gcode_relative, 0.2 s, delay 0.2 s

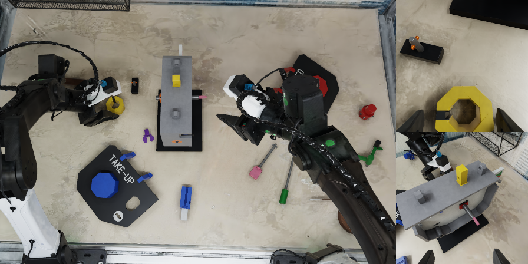R 329 -77 254, 44 73 -52, 86 -50 3, 57. L 415 233 21, 22 -64 -73, -95 -30 -2, 66. Camera 33 -11 1002, 30 0 -95, 3 -100 1

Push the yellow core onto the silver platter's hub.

T1 G91 G1 X0.0 Y0.0 Z0.0 A0.0 B0.0 C0.0 S58.1
T2 G91 G1 X0.0 Y0.0 Z0.0 A0.0 B0.0 C0.0 S66.9
